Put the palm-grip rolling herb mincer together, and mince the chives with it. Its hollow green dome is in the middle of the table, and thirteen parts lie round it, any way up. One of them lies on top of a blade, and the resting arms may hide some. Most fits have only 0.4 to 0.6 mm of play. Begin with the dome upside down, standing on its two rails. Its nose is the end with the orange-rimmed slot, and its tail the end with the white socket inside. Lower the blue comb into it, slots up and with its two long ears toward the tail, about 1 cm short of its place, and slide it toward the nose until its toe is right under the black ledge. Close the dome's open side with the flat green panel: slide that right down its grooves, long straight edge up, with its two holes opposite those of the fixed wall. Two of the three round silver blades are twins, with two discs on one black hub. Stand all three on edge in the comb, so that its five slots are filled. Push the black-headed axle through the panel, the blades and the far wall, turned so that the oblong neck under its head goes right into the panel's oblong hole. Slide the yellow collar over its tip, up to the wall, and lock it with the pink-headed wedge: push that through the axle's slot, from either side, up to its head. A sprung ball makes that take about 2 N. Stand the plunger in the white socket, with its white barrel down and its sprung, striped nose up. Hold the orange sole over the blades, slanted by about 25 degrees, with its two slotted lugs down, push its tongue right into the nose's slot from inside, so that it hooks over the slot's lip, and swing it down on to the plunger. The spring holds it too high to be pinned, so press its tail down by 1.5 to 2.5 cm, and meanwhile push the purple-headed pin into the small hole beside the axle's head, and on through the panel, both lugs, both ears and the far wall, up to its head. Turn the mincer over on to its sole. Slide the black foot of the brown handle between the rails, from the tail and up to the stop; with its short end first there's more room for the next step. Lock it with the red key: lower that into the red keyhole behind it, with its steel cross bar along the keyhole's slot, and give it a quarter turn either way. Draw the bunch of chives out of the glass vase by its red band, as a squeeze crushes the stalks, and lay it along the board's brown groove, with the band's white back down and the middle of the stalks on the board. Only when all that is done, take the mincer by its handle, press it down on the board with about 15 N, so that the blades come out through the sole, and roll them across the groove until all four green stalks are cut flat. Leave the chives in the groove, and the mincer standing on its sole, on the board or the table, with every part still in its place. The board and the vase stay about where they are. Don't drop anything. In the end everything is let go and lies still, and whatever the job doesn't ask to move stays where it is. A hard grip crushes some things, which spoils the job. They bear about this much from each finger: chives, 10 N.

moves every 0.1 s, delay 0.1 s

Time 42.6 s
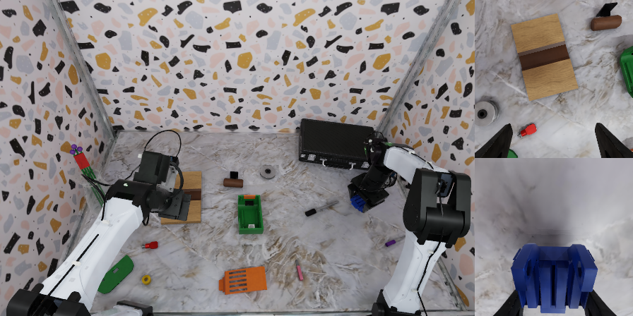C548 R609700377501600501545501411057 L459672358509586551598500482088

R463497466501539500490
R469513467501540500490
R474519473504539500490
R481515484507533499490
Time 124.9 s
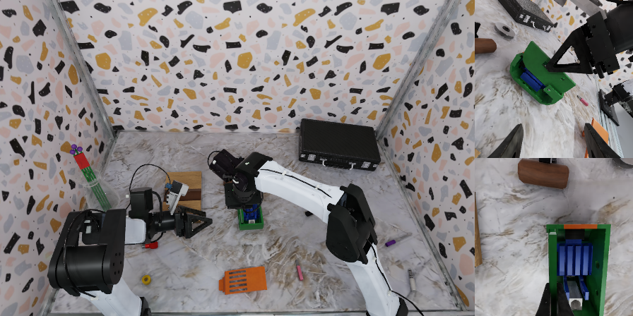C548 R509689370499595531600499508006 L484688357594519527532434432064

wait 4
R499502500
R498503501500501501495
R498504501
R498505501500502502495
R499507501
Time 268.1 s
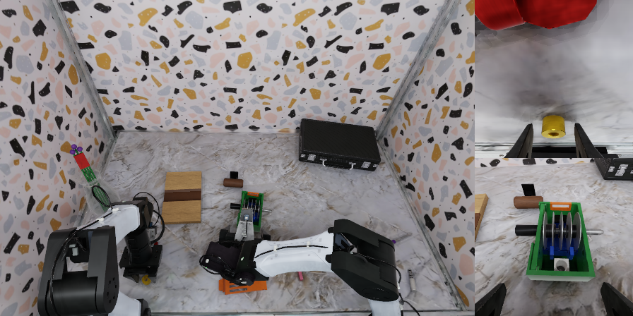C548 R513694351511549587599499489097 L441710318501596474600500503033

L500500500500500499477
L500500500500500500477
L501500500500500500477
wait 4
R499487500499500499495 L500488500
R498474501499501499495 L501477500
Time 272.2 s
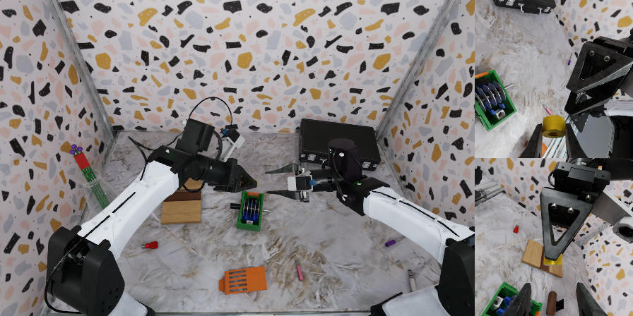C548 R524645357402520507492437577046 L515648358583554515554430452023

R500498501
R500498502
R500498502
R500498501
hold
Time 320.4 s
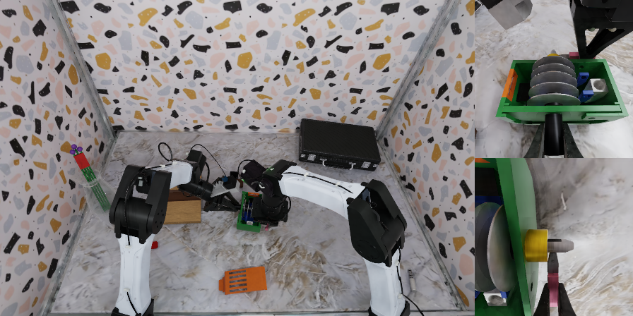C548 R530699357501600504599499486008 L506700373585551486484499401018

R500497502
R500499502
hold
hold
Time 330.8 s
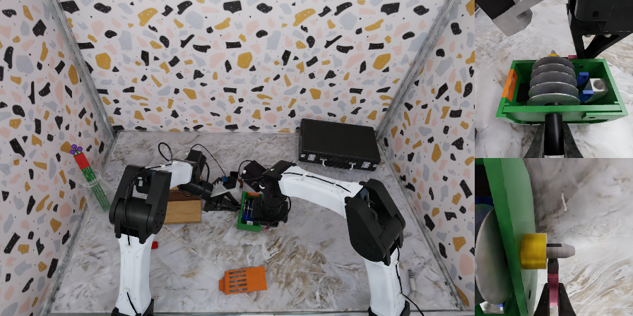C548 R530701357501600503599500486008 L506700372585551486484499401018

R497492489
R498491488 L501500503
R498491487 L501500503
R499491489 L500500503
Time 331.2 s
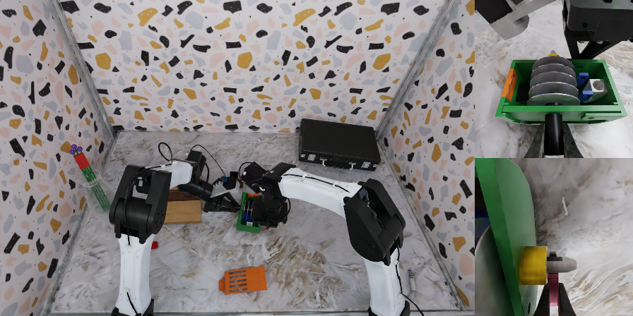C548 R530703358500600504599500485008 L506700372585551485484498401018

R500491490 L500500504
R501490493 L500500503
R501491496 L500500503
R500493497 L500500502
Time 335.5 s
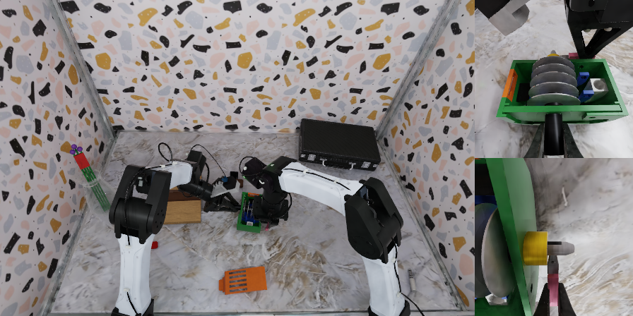C548 R530699357499600497599500487008 L506700372585550486484498401018

R501500502
R501499501
R501498500
R501498500
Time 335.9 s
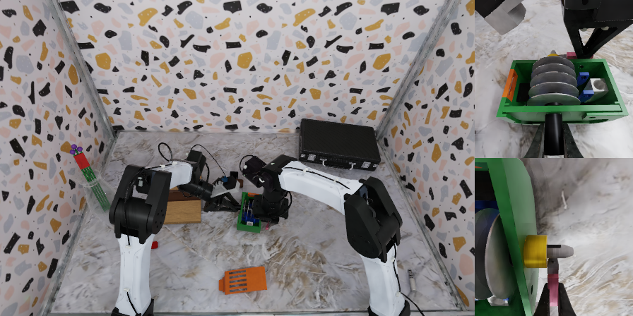C548 R530699357500600497599500487008 L506700372585551486484498401018

R500497500
R500497500
R500497500
R500497500
R500497500
R501497501
R500497500
R500497500
R500497500
R500498500
R500498501
R500498500
R500498500
R500498501
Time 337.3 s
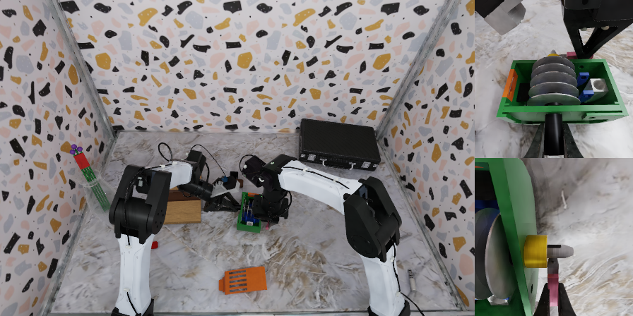C548 R530699357500600496599500487008 L506700372585551486484499401018

hold
R501499505
R502500508501501501492 L500500499
R502501510
R502501513 L499500498
R502502514503500501492 L499501497
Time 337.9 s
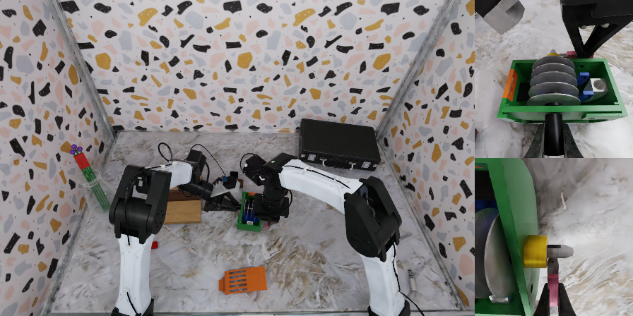C548 R530698358499600495599500487008 L506700373585550486484500401018

R502502514503500501492 L499501496
R501502515503500501492 L499501494
R501502516503500501492 L499501493
R501502515503501501492 L499501492
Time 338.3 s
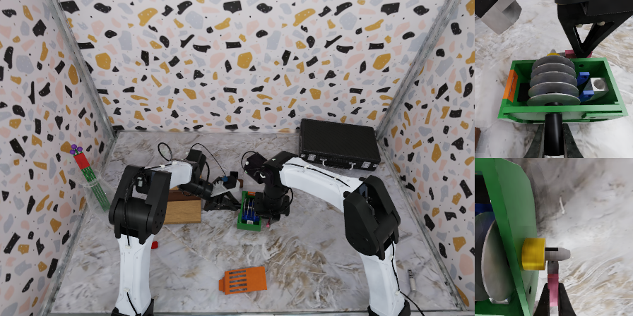C548 R531698359499600495599500487008 L506700373585551487485501401018

R501503513504501501492 L499501491497500500500
R501503512504501500492 L499502490496501500500
R501503512504501500492 L499502490495501500500
R501503512504501500492 L499502490496501499500
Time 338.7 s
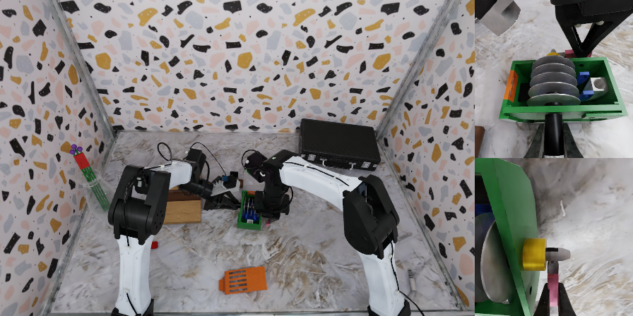C548 R531698360499600494599501487008 L506699374585552488485502401018

R501503511504501500492 L499502490496501499500
R501503511504501500492 L499502490496501499500
R501503511504501500492 L500502491496501499500
R502502511504501499492 L500501492496501499500
R502502511504501499492 L500500492496501499500
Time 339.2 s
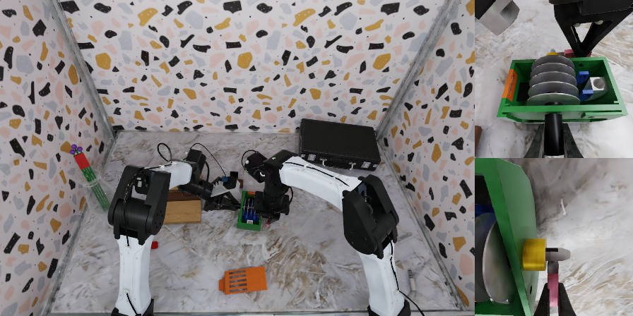C548 R531698360498600494599501487008 L506700373585552488485501401018

R503501509504501499492 L500500494497501499500
R503501509503500499492 L500500494
R503500506 L500499496
R503500502 L501499498
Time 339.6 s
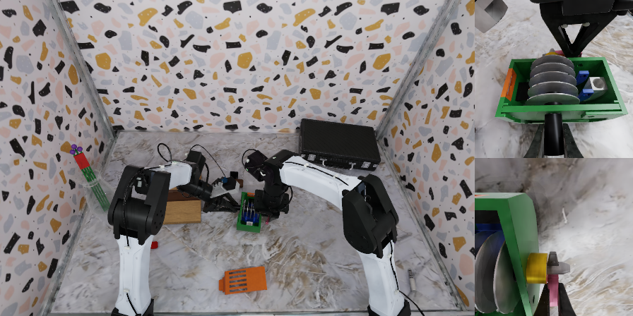C548 R530699362498600496599502487008 L506700372585552486485499401018

R503500502 L501499498
R503500501 L501499499
R503500501
R503500501
R503500501 L501499499
R503500501 L501499499
R502500501
R503500501
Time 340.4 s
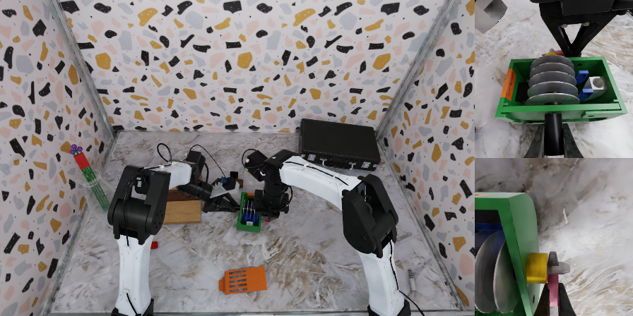C548 R530699362498600496599502488008 L505700372585551486485499401018

R503500501
R501500500500500500514
R499500499500500500514
R499500499500500500511
R494501496 L502499501
R494501496 L502499502
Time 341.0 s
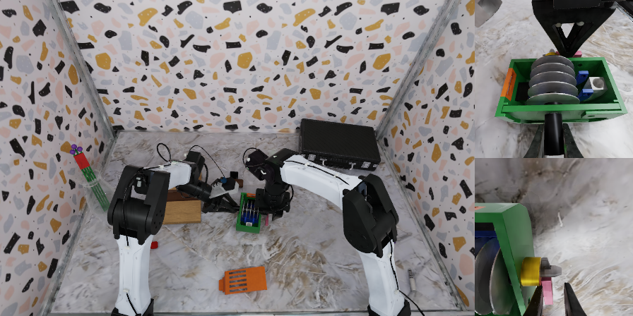C548 R532698363500600497599500487021 L505700371585551486484498401018

R494502496 L502499502
R494501496 L502499501
R494502496 L502499501
R494502496 L502499501
R494502496 L502499501
R494501496 L502499501
R495501496 L502499501
R495501496 L502499501
R495502496 L502499501
R495501496 L502499501
R495501496 L502499502
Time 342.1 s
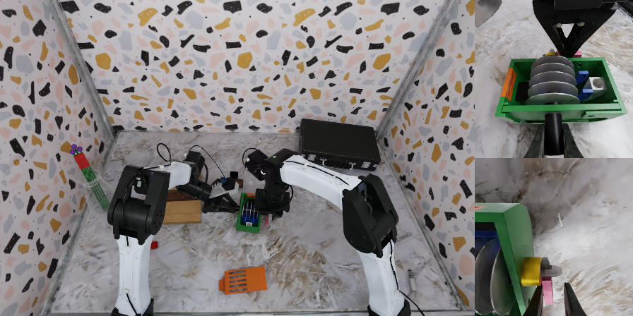C548 R531698363500600498599500488021 L505700371585551486485498401018

R496501497 L501499502
R498501496 L501499502
R499501496 L501499502
R499501496 L501499502
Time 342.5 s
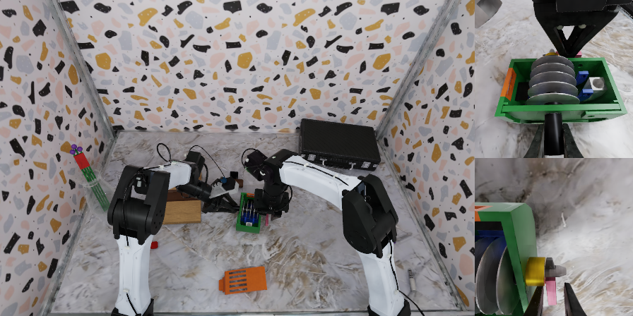C548 R531699363499600498599501488021 L505700371585551486485498401018

R500500497 L501499502
R500500497 L501499502
R501499497 L501499502
R501499497 L501499501
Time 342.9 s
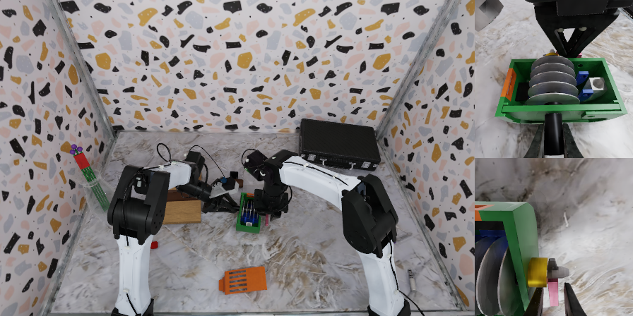C548 R530699363498600498599502488021 L505700371585551486485498401018

R501499497
R501499497
R501500497
R502499497
R502500498
R502488498499500500510
R503477499499500500510
R503460502500500500505
R502447503
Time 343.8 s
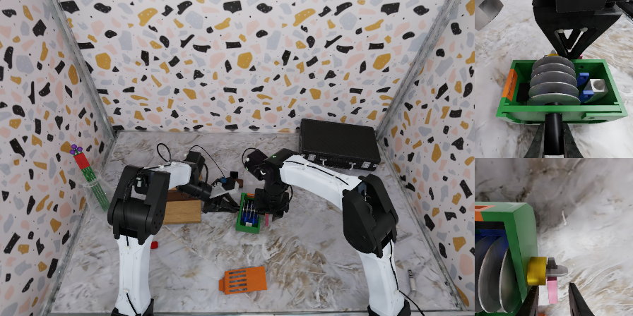C548 R531697363498600497599501487030 L505700371585551486484498401018

R527455509499500499500 L500500502
R556471511496500496500 L499500503
R582488510493501493500 L498500503
R590494509494500493500 L498500503
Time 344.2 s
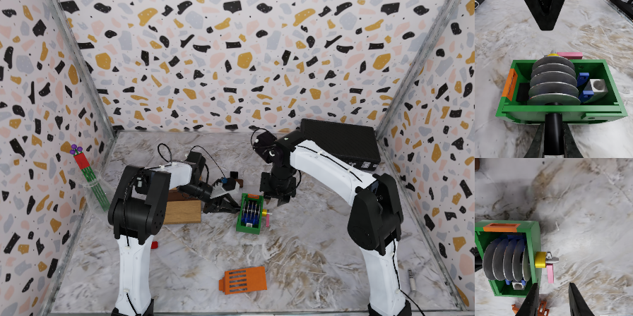C548 R538686370496600500599504484030 L506700371585550485484498401018

R588497501494497494500 L498500503
R584497496495495495500 L498500503
R582498491496494496500 L499500503
R582498488496494497500 L499500502
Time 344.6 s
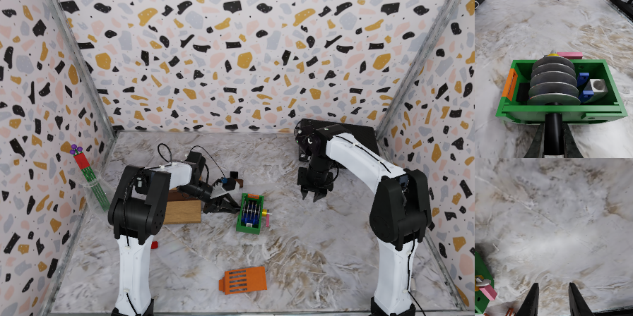C548 R570687373501600493597497477030 L506700371585550485484498401018

R580499482496494497500 L500500502
R579500478496494498500
R575502468495494499500
R573502463495494499500
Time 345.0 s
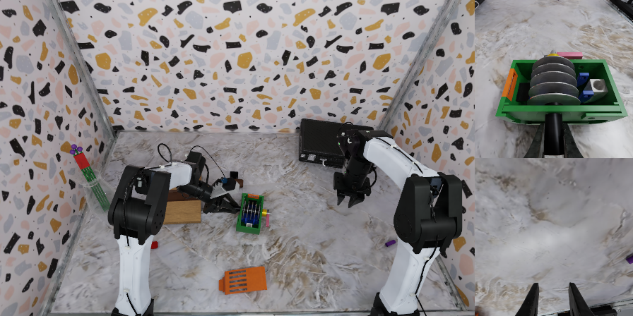C548 R594689369502599489597495475030 L506700371585550485484498401018

R568503456495494500500
R564503451495493501500
R558505444494493502500
R553505439494493503500
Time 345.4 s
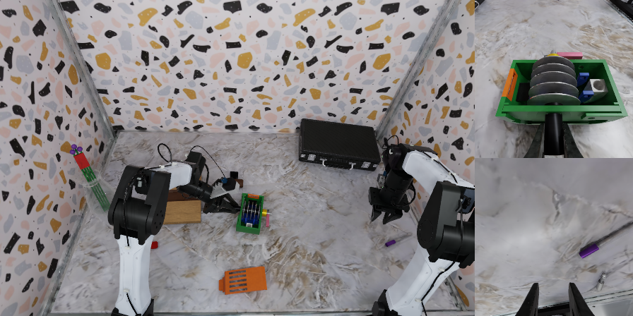C548 R621692353501599484596495472030 L506700371585550485484498401018

R544507434494493504500
R537507432494494505500
R524505442495493505500
R515503455496492505500
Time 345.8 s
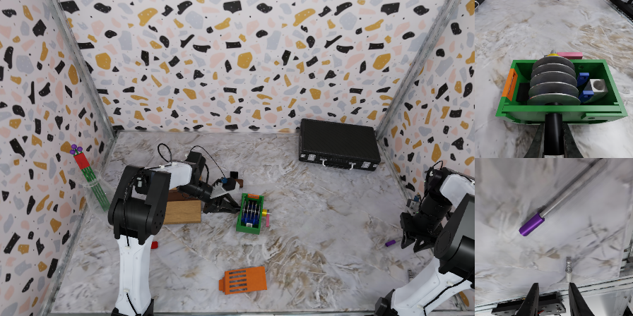C548 R634695334497598479595497470030 L506700371585550485484498401018

R505500474498492504500
R499498487499492503500
R496497493499494502500
R495497494499496502500
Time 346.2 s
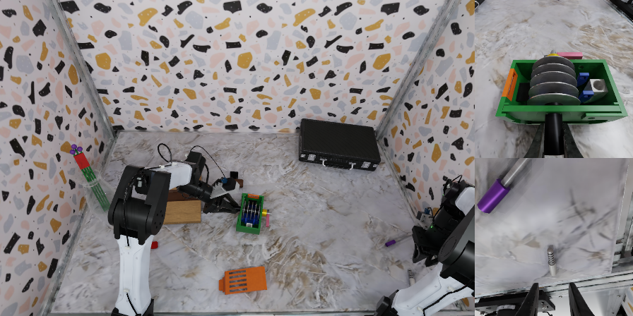C548 R638697327496597478596498473030 L506700371585550485484498401018

R494496493498497502500
R494496493498497502500
R494496493498498502500
R495498493497499502500
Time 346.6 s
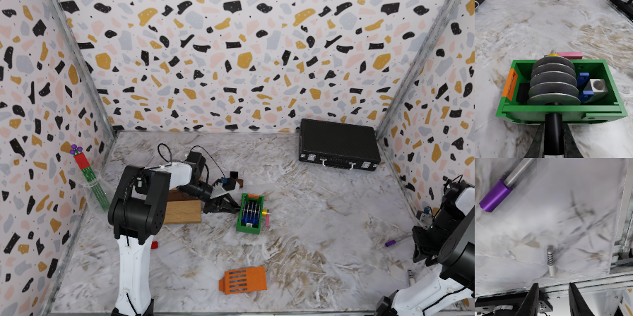C548 R638696327496598479597499475030 L506700371585550485484498401018

R496499495497499502500
R497500497
R498500498
hold
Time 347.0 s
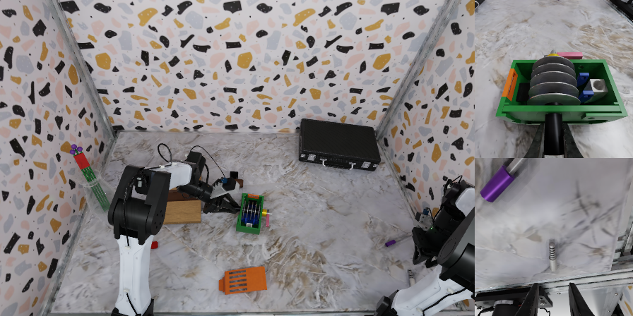C548 R637696325495597477597499476030 L506700371585550485484498401018

hold
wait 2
R500508501500499500500
R499515501500498500500
R499523501501497500500
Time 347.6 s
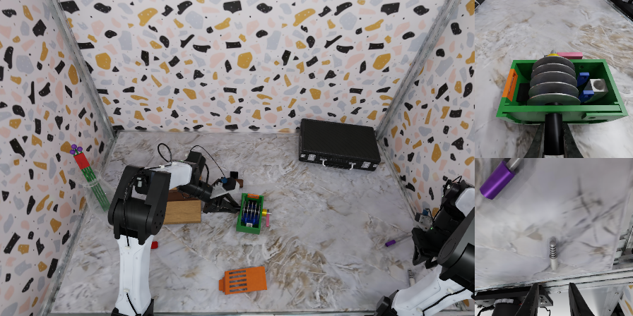C548 R636696325494597476597500476030 L506700371585551485484498401018

R501527503501496500500
R503526504502496499500
R505523505502497499500
R505519505503498498500
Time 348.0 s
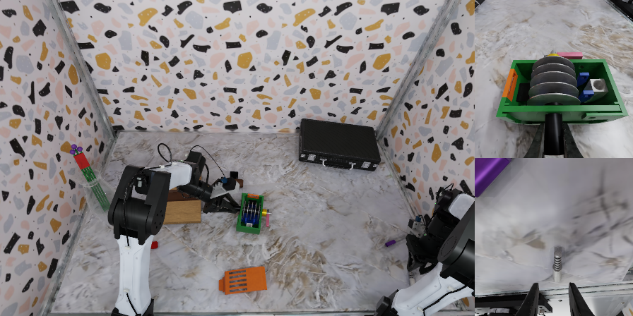C548 R635703323493596474598501479030 L506700371585551485484498401018

R506516505503499498500
R505514504
R505511504
R504511503
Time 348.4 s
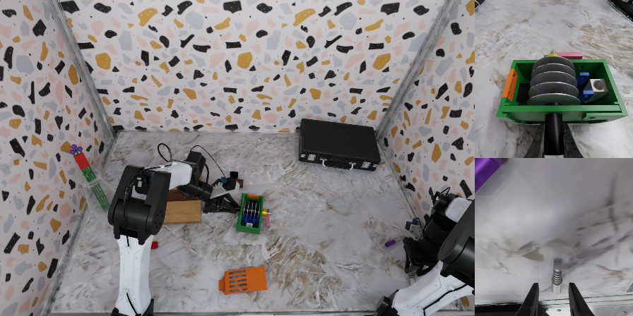C548 R635707323495597476598501481030 L506700371585551485484498401018

R503512502
R503513501
R503511501
R504508502
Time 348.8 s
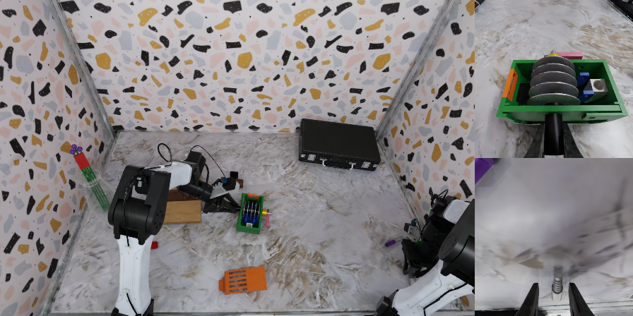C548 R635709323495597476598501481030 L506700371585551485484498401018

R504505503
R503504503
R503504502
R502504501
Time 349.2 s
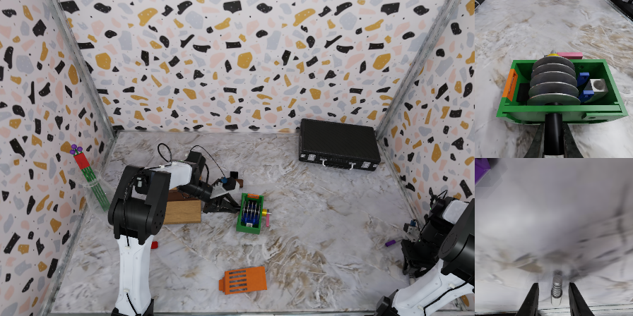C548 R635710323495597476598500481030 L506700371585551485484498401018

R502503501
hold
hold
hold
